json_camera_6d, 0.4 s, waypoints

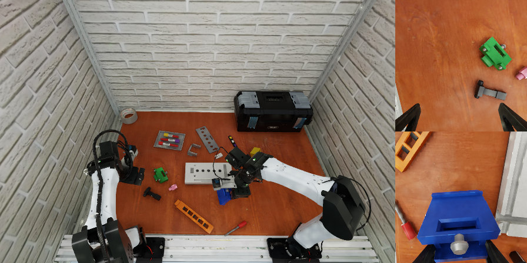R 147 256 823, -25 64 73, -10 -77 63, 53. L -281 187 823, 6 30 95, 98 15 -11, 94. Camera 895, 1 -62 -78
{"right": {"position": [0.147, 0.256, 0.823], "rotation": [-0.962, -0.089, -0.257, -0.098, -0.767, 0.634], "gripper": 0.053}, "left": {"position": [-0.281, 0.187, 0.823], "rotation": [0.173, -0.943, 0.285, 0.983, 0.148, -0.106], "gripper": 0.094}}

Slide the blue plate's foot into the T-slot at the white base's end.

{"right": {"position": [0.159, 0.255, 0.840], "rotation": [-0.995, 0.063, 0.074, -0.003, -0.781, 0.624], "gripper": 0.011}, "left": {"position": [-0.281, 0.187, 0.823], "rotation": [0.176, -0.943, 0.284, 0.983, 0.152, -0.107], "gripper": 0.094}}
